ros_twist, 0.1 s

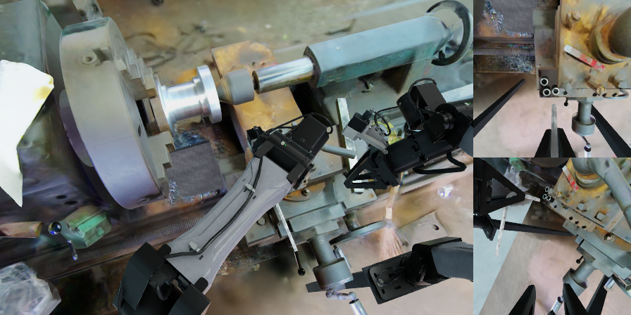R 213 -207 278, 5 70 -71, 51 -63 -59, 29. L 259 -41 243, 18 -3 -98, 4 -100 4, 7. Camera 67 93 893, 39 -12 -91, -30 -95 0

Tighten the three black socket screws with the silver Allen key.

right_twist: {linear: {x: 0.000, y: 0.000, z: 0.000}, angular: {x: 0.00, y: 0.00, z: 0.00}}
right_gripper: {position: 0.030}
left_twist: {linear: {x: -0.004, y: 0.001, z: -0.025}, angular: {x: -0.40, y: -0.08, z: 1.75}}
left_gripper: {position: 0.000}
